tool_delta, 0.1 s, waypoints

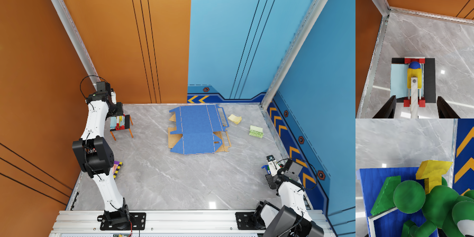R 498 846 321, 35 83 44, 90 -43 8, 60. L -349 672 621, -8 87 49, 99 0 17, 55. Camera 875, -1 76 65, 100 1 0

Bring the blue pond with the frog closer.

R507509498496502501514 L500499501500500500501
